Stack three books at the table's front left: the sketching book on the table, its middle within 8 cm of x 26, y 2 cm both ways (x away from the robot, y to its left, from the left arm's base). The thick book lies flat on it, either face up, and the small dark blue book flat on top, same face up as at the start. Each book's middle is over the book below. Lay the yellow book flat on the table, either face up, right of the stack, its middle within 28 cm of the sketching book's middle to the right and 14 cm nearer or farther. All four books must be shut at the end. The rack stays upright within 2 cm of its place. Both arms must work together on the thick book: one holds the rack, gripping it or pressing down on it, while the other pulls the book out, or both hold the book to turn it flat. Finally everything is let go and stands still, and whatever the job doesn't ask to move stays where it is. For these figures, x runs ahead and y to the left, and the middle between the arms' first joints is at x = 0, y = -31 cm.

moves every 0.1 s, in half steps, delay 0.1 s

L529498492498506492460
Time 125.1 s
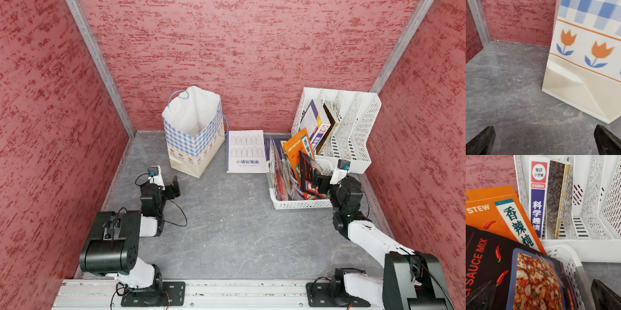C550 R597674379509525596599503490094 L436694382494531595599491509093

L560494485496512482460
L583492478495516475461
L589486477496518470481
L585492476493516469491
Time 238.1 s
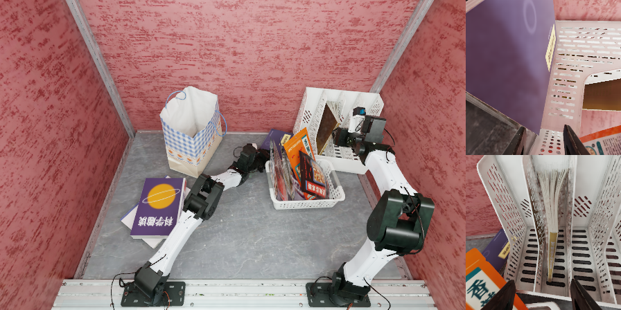C550 R613657415497552586599512496055 L558708426582520553515402514035

L491506514498494509500
L491506516497496507500
L494504520499496506500
L497500523
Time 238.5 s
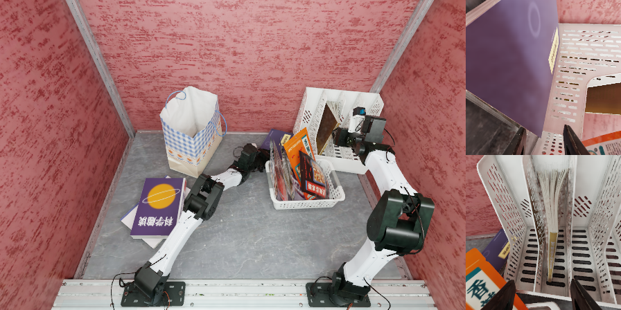C550 R613657415497552586599512496055 L558709427581523554517403516035

L497500523
L495498524
L495498526504498501500
L496496527
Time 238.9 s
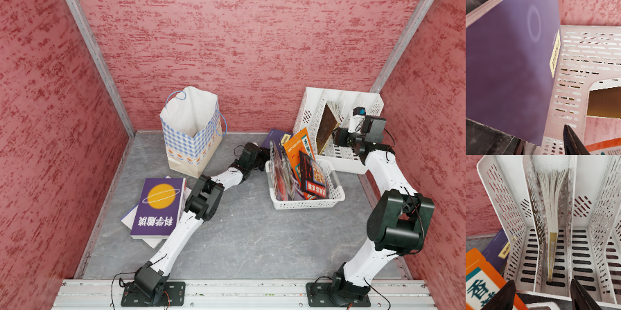C550 R613657415497552586599512496055 L559709429581524554518403517035

L497496527506498499500
L496498527
L494498528
L490498522
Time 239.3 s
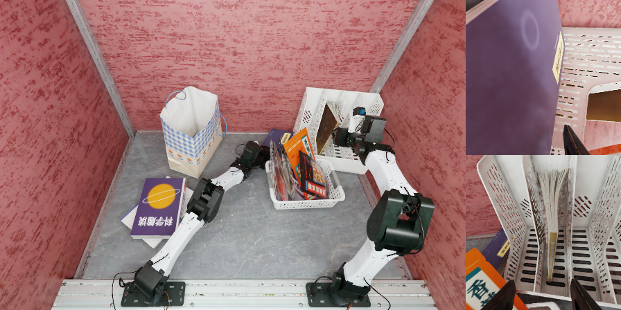C550 R613657415497552586599512496055 L561709431581522554517403515035

L487500517
L484500513
L484498513
L484500513
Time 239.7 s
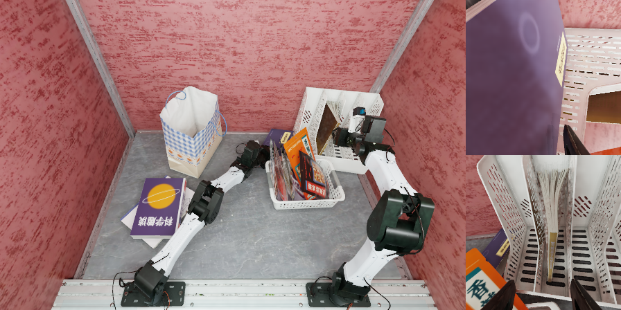C550 R613657415497552586599512496055 L561709432581522554517403515035

L484500513
L484500513
L485498515
L484498513504498501465
L484498513504498501465
L484500513504498501484
L470510514506494507493
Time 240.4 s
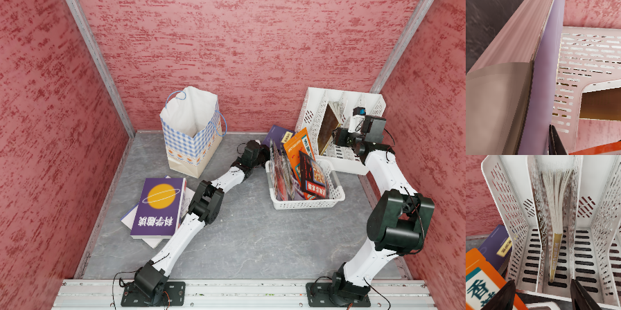C550 R613657415497552586599512496055 L562706431583519553513402515007

L470518514502494510495
L470518514502494510495
L472512514496494509500
L472516514492494510496
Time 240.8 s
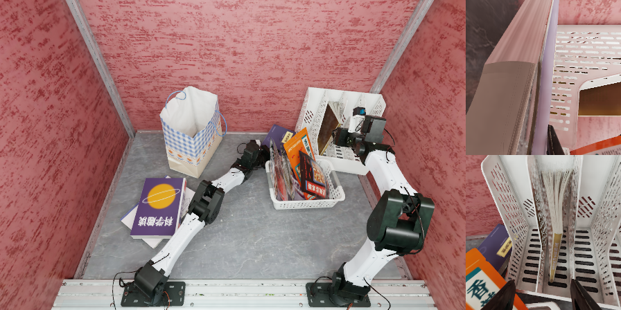C550 R613657415497552586599512496055 L562706431583516553513401509005

L472518514490494510496
L472516514488494511497
L472518514488494509497
L472518514488494509497
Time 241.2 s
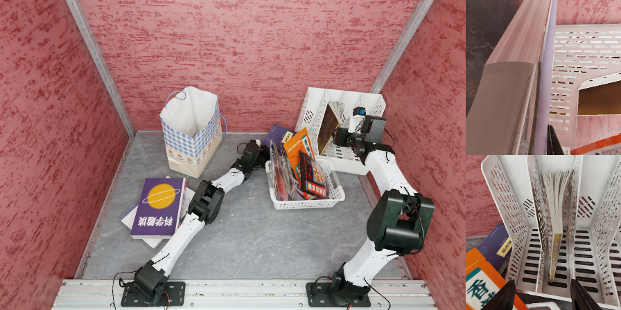C550 R613657415497552586599512496055 L562706431583515553513401508004

L472518514488494509497
L472518514488494509497
L472518514488494509497
L474516514488494509497
L478518513489492508497
L480522512491492508497
L480524512491492506497
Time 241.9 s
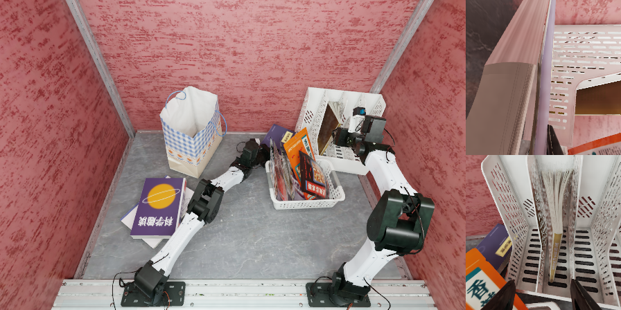C550 R613657415497552586599512496055 L562705431583516553514401509004

L480524512491492506497
L482524512491492506497
L475518509497494513497
L471512508502496518497
L466508505505496523497
L466508503507498525498
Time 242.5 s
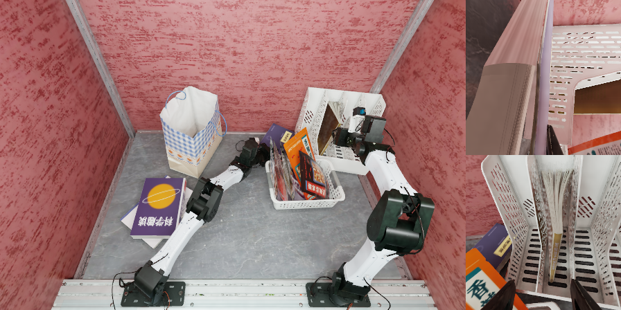C550 R613657415497552586599512496055 L560704431583518553517402507004

L468508503510498527498
L471506500510500529498
L473504499512500528498
L473502497512500528499
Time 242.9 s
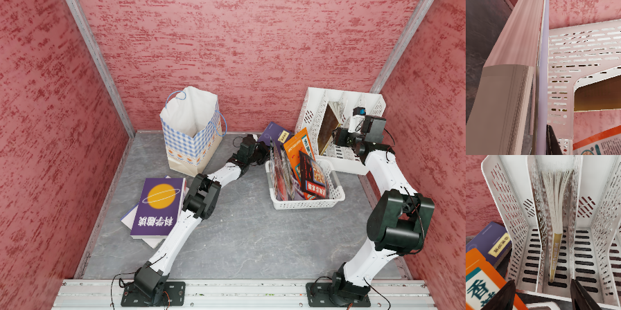C550 R613657415497552586599512496055 L556702431582523553527404500003

L475498497512500526499
L475494497514502526499
L474488495516502525499
L472484494516504527499
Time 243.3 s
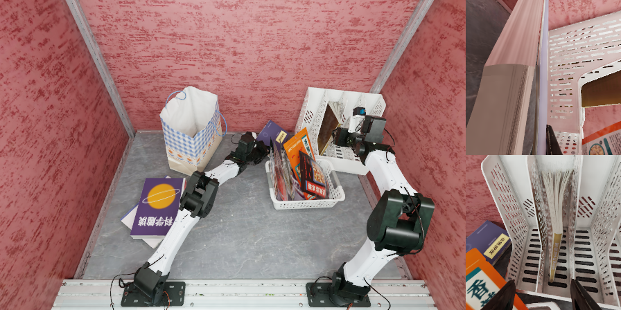C550 R613657415497552586599512496055 L553701430580529553538408494002

L463468491518506529499
L459454490520510528499
L454442487522514528499
L454430487526516527499
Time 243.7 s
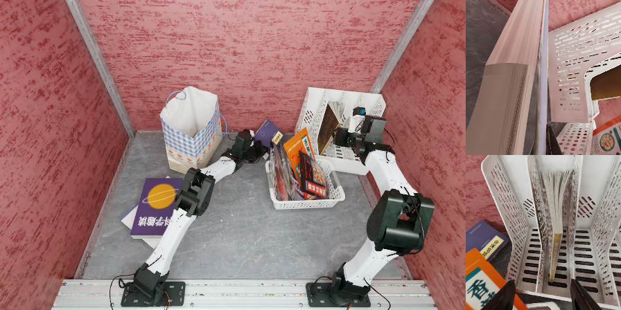C550 R613657415497552586599512496055 L547699428577538552551415488002

L458418484530520524499
L465406481534522524499
L468392472537526521499
L472378463539528518499
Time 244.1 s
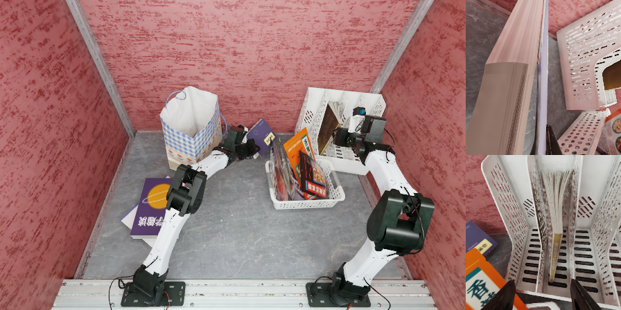C550 R613657415497552586599512496055 L536697426572549549563425482002

L477366450542528514499
L482354442544528507499
L502362463543526499499
L507352466548526494499
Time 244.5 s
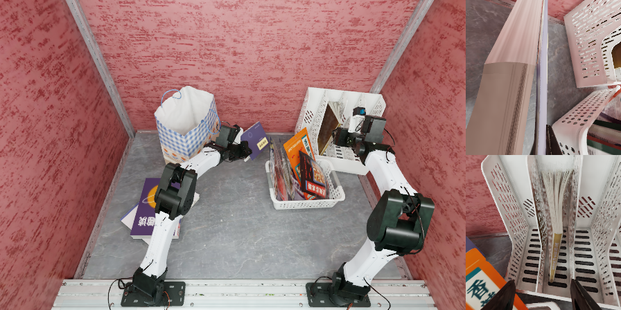C550 R613657415497552586599512496055 L526692417568558544572435475002

L503350465550526494499
L506370470543522493499
L519374492542518487499
L531386510539514484499
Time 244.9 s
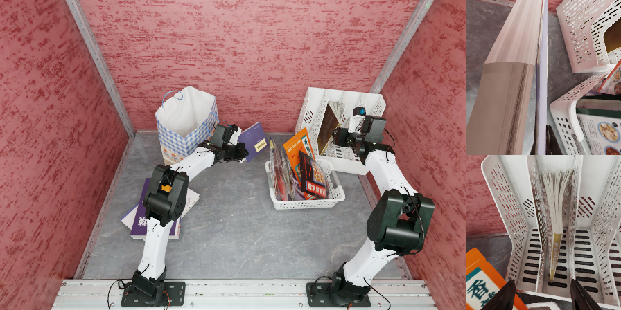C550 R613657415497552586599512496055 L522686410568560542573440467002

L533400511536514484499
L533404511533512483499
L533404511533512483499
L533402511533512483499
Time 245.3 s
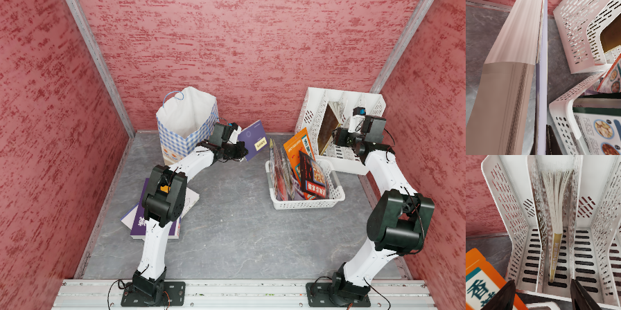C550 R613657415497552586599512496055 L522684410568559543573441465002

L533402511533512483499
L533402511533512483499
L533402511533512483499
L533402511533512483499
L532404514533510483499
L530410516531508483499
L522424518528506486499
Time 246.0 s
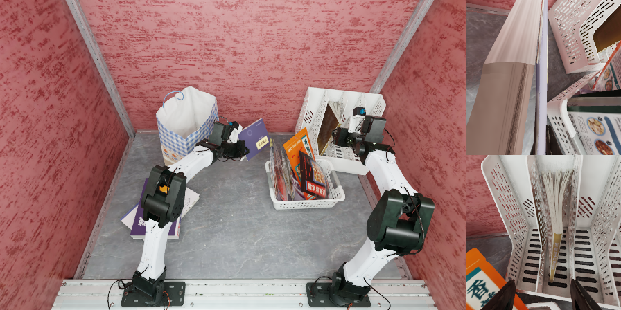C550 R613657415497552586599512496055 L523681410571556543571441461002

L520442518522504489499
L518452517520502490499
L518452517518502490499
L516452517518502490499
L516454517518502490499
L516454517519502492499
L518454517519502492499
L518454517519502492499
L516454517518500490499
L516454517518500490499
L516454517518500490499
L516454517518500490499
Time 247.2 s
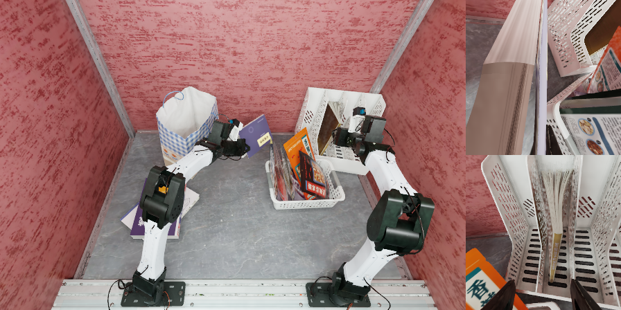C550 R613657415497552586599512496055 L523678410572554543569441458002

L516454517518500490499
L513458516517500492499
L513462514515500493499
L513462512513500493499
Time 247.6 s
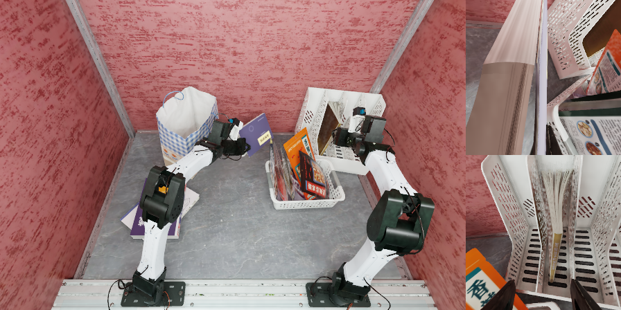C550 R613657415497552586599512496055 L524677410573552544568441457002

L513462512513500493499
L509440496513492493499
L506416480513484493499
L498400460513476493499
L489400447511472496499
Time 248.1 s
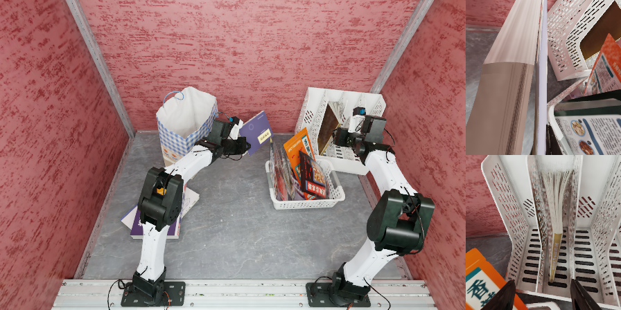C550 R613657415497552586599512496055 L524672408572551547569442457002

L474426442507474496499
L462456447504476497499
L461486459500478498499
L459496460498482500499
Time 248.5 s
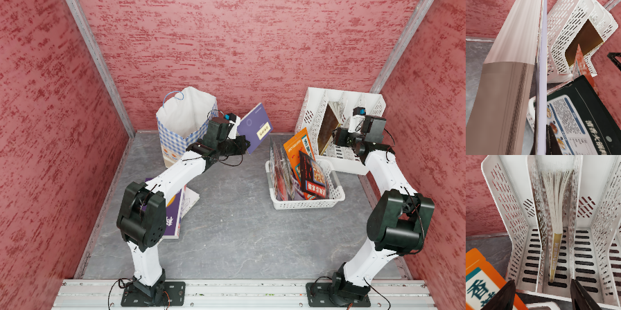C550 R613657415497552586599512496055 L520657396569547556572443460002

L460494455500484500499
L464490454500486498499
L463488449502488498499
L462490447504490497499
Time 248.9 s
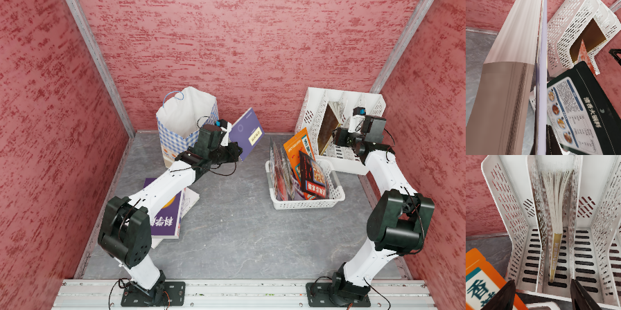C550 R613657415497552586599512496055 L513655387565548559574443465002

L465500450502490498499
L463510451502492498499
L463516449500494498499
L464520454
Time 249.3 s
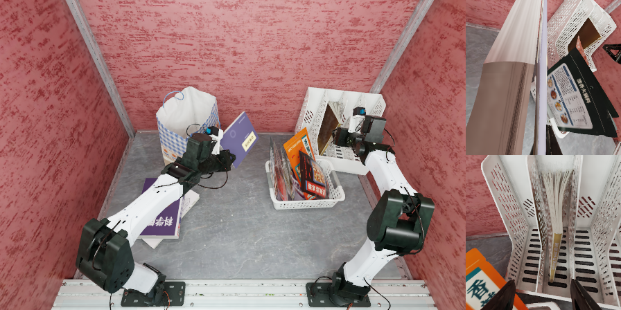C550 R613657415497552586599512496055 L506654376564548560575443466002

L464518452
L463518449502498498499
L464522454
L460524453500500500499
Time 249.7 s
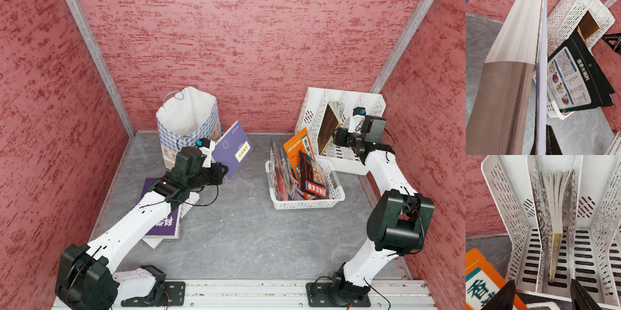C550 R613657415497552586599512496055 L499655365564547560574442466002

L460526453
L462528455500502500499
L458530456
L452532457
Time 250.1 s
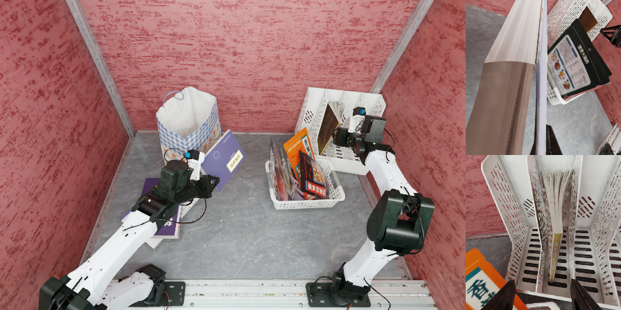C550 R613657415497552586599512496055 L492657355565546560573442465002

L458532466
L454536467
L448538468494502501499
L454538475494502501499
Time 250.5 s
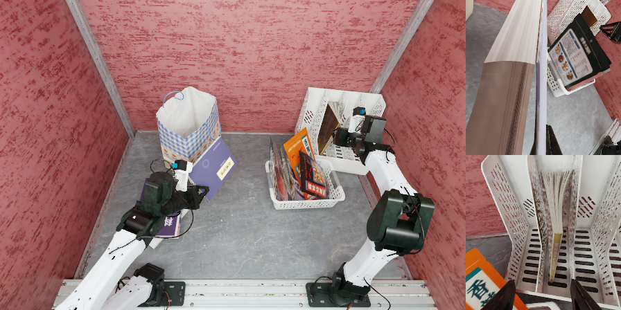C550 R613657415497552586599512496055 L483660348565545562573441465002

L452540475494504501499
L450542474494506501499
L459540478494506501499
L456540474492508500499
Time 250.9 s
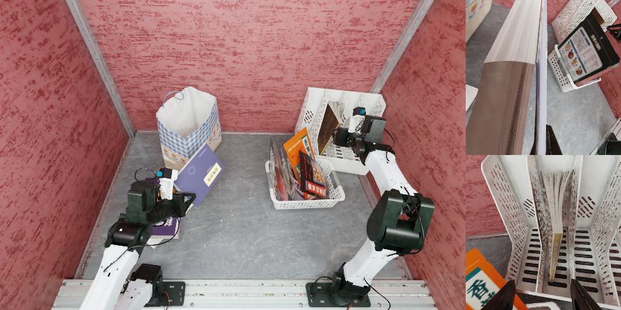C550 R613657415497552586599512496055 L472663344562545564575441469002

L453540471493510497499
L460538476493510497499
L459542470493510497499
L462540463493516495499
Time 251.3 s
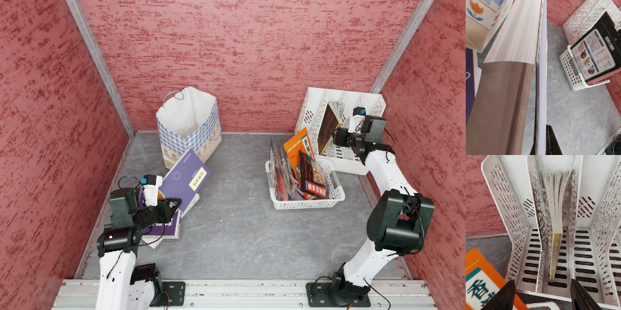C550 R613657415497552586599512496055 L461667341559547566576441473002

L467534468492514493499
L464534467492514491499
L464528465496516489499
L472514471500514488499
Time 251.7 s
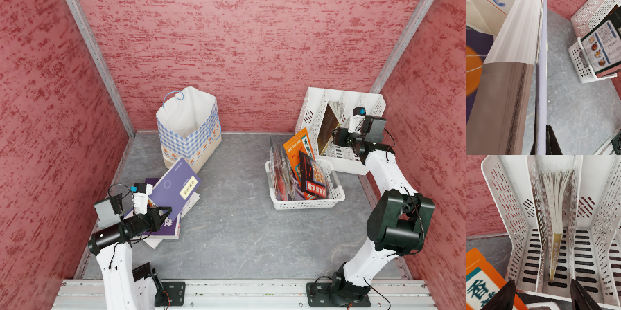C550 R613657415497552586599512496055 L452674336558550564577441477002

L477514478500512482499
L486516481499512474499
L481516490495506466499
L483516495494502462499
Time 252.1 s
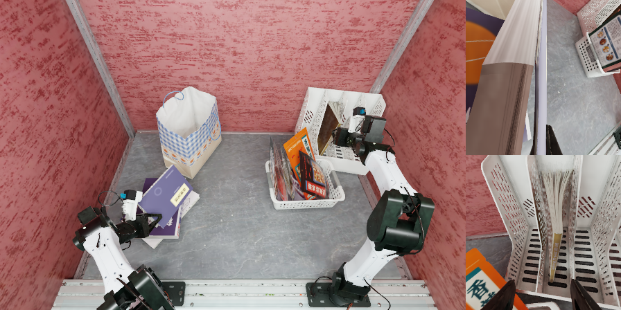C550 R613657415497552586599512496055 L444680333559552562575437480002

L490514500494500460499
L493510504493494458499
L493512504489492457499
L492516502485492458499
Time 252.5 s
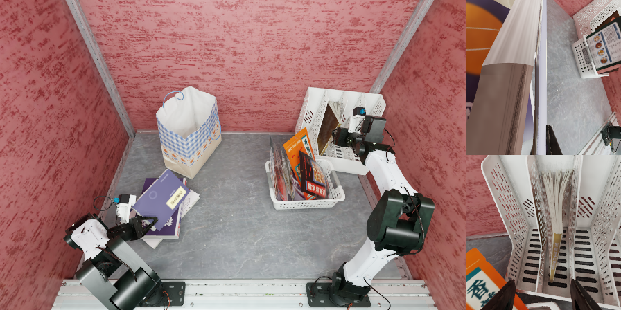C550 R613657415497551586599512496055 L440685333566545560566427483002

L496518499481492459499
L497518496480494461499
L499518494478494464499
L501520494476494464499
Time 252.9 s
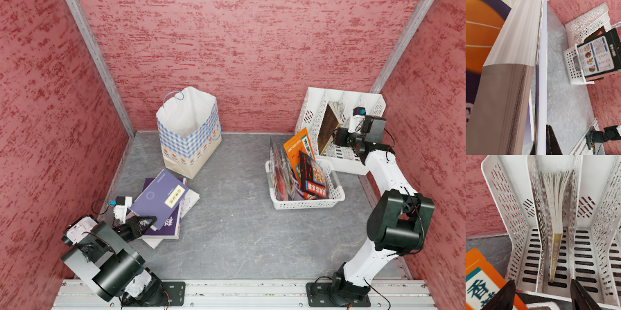C550 R613657415497551586599512496055 L438686335570537561555418487002

L502522491474496465499
L502526491474496463499
L502528489471498461499
L503528487470498463499
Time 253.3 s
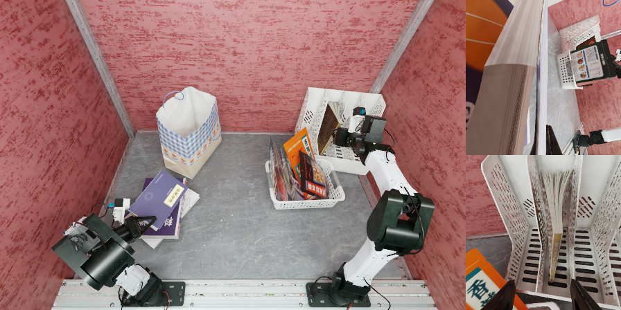C550 R613657415497551586599512496055 L438687335572530563544411492002

L503528487470500463499
L503530485470502465499
L503532485470502463499
L505534483470504465499
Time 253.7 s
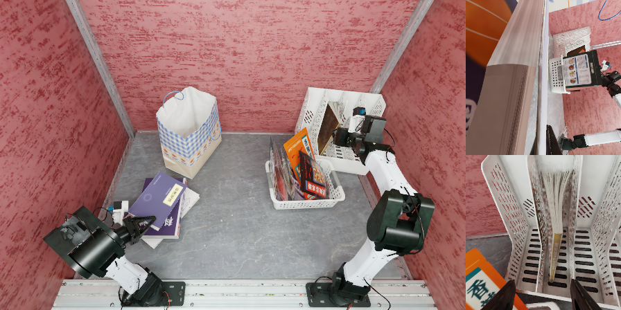C550 R613657415497551586599512496055 L437689336574522564531405498002

L505532483474506475499
L507528482476508483499
L508528482479510488499
L508528482480510490499
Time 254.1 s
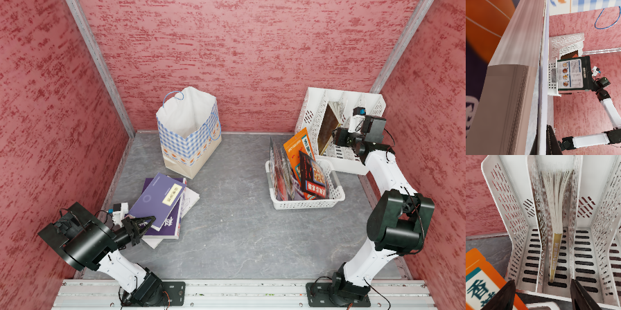C550 R613657415497551586599512496055 L437689336574518565522403501002

L508528482480510490499
L508528482480510490499
L508528482480510490499
L508528482480510490499
L507534482474506493519
L505540485469504498519
L505538487465500499513
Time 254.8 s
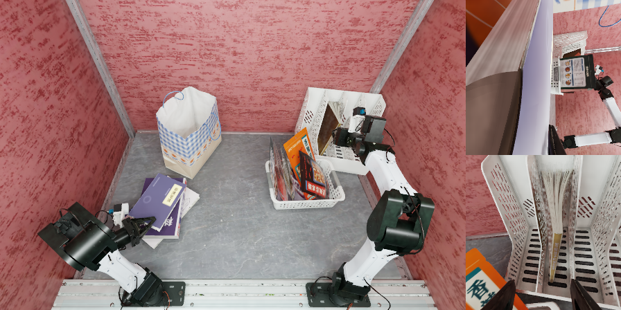C550 R613657415497551586599512496055 L436692336575522563525403503014

L508528490464494495500
L514526489463492489500
L516528490461492488500
L516530490461492488500
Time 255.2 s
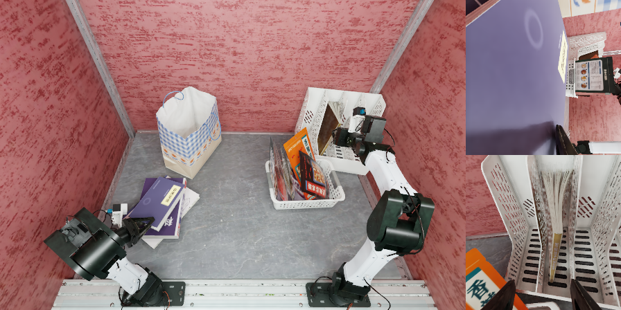C550 R613657415497551586599512496055 L434695336570533564535407510021

L516532490461490488500
L515530485465492487500
L514530479467494487500
L511526467469496488500
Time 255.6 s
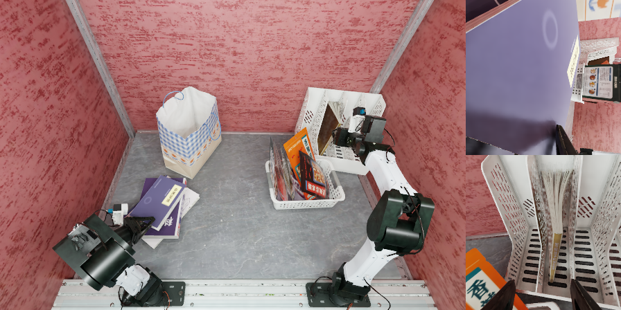C550 R613657415497551586599512496055 L433696337565541563538410519021

L510524459471498490500
L507516443471500490500
L506510431473502489500
L513478436478510501500
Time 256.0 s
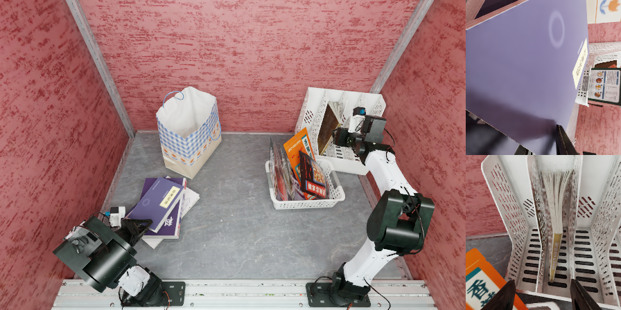C550 R613657415497551586599512496055 L431698334562546563540412525021

L520444451484518512500
L528414466490524519500
L533404473491524516500
L539438473485518497500
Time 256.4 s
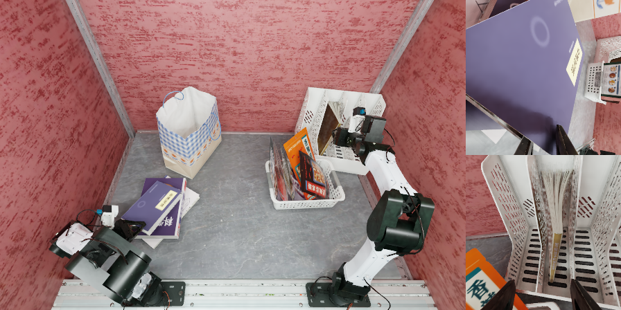C550 R613657415497551586599512496055 L428689330554558561558422522021

L539474473480512482500
L537500474478506474500
L530504479480504473500
L527502484483504475500
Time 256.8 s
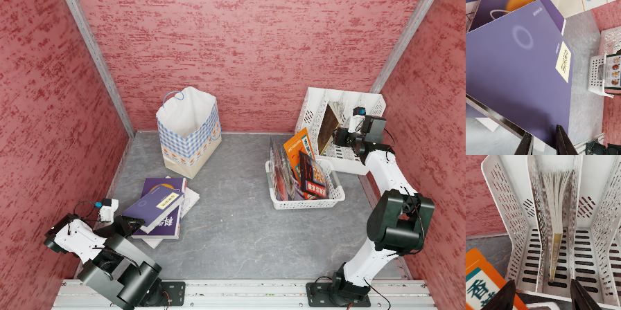C550 R613657415497551586599512496055 L429683329553561558564426520021

L525502484485504477500
L526502486485504477500
L526502486485502477500
L524502487485502477500
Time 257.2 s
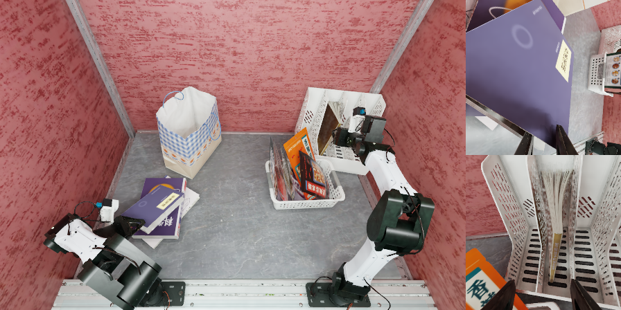C550 R613657415497551586599512496055 L429683328554561558564426519021

L526502486485502477500
L526502486485502477500
L524502487485502477500
L524502487485502477500
L524502487485502477500
L526502486485502477500
L524502487485502477500
L522500487487502478500
L522500489488502480500
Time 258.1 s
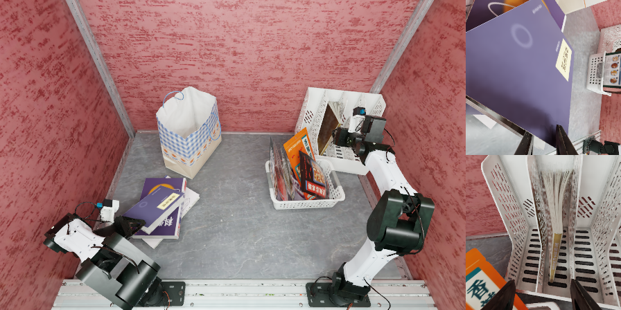C550 R613657415497551586599512496055 L430683328555561557563425520021

L520500490488502482500
L520500490488502482500
L520500490488502482500
L518498490490502482500
L518498490490500482500
L518498490490500482500
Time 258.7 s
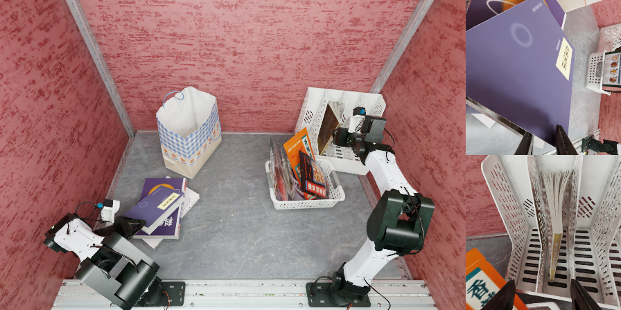C550 R613657415497551586599512496055 L430683328556561556562424521021

L518498490490500482500
L518498490490500484500
L519512492490500480507
L519526492491498475507
L519538492490496471500
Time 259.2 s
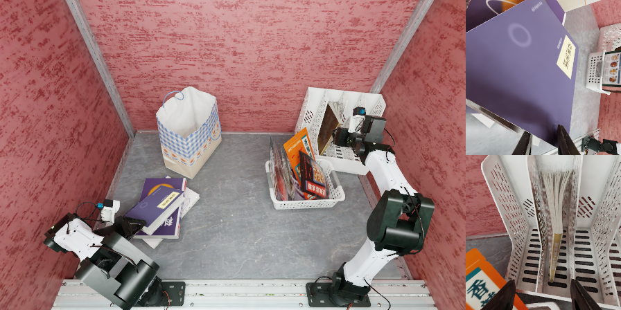C550 R613657415497551586599512496055 L430684328556561556562424521026

L519546494492496471500
L516544497496494472500
L512544500499492474500
L512544500499492474500
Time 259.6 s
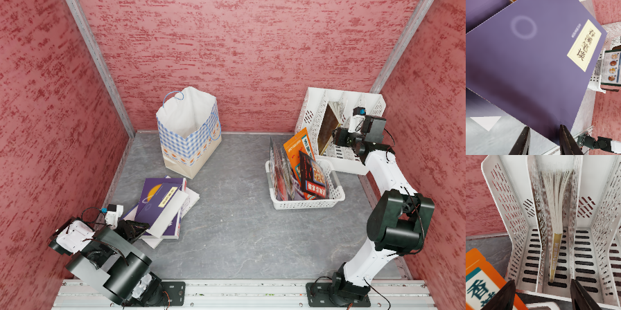C550 R613657415497551586599512496055 L432690327561558555556420523028

L512544500499492474500
L509536494497490476500
L505530487495488478500
L499518476494486483500
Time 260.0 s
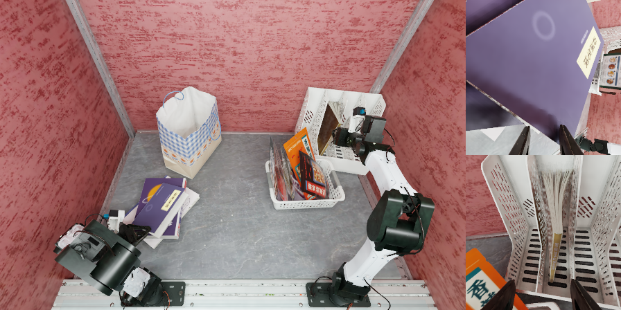C550 R613657415497551586599512496055 L431697327562554557550417524028

L500512469490486484500
L502506461488486484500
L507504454484488483500
L520470459486496493500
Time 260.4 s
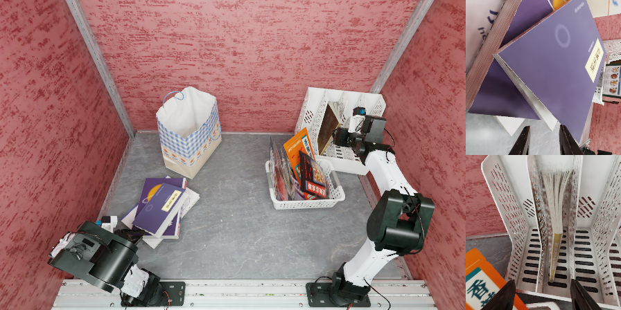C550 R613657415497551586599512496055 L426699325555555563549418528028

L530436469488506502500
L537406480492514512500
L534392485493516514500
L539428484491512496500
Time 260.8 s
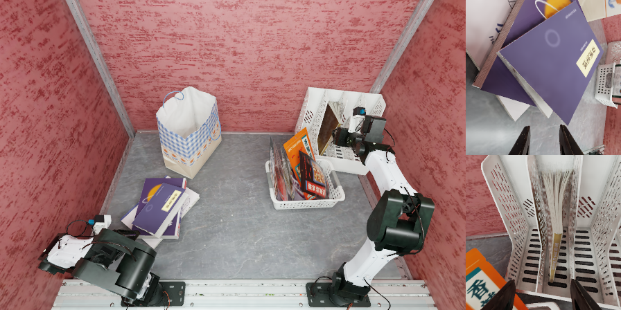C550 R613657415497551586599512496055 L424689322546563563562427528028

L539464484488508482500
L537494482486504472500
L530500486487502476500
L526500488489502478500
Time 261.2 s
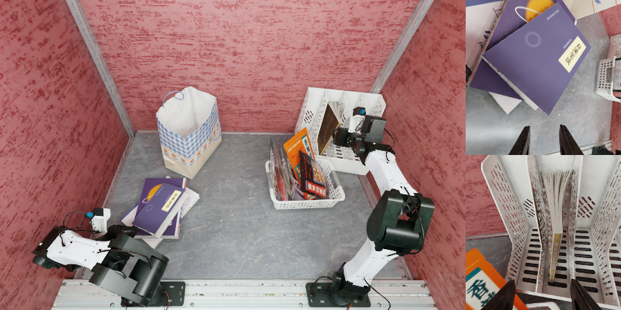C550 R613657415497551586599512496055 L426683321545565561567430525028

L523500491490500480500
L523500491492500479500
L523500491490500480500
L523500491490500480500
L523500491490500480500
L523500491492500479500
L523500491492500479500
L521500492492500481500
